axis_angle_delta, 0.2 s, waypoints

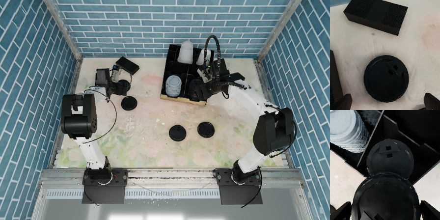R 395 -162 143, 43 21 -88, 45 -89 1, 90. L 481 287 58, 66 -18 -73, -26 -97 0, 94. Camera -139 46 936, 47 -1 -88, 0 -100 1

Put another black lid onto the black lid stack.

right position: 0.7 -0.5 0.2; rotation: 0.99 -0.01 -0.17 0.5; gripper: 8.8
left position: 0.0 0.0 0.0; gripper: 9.4
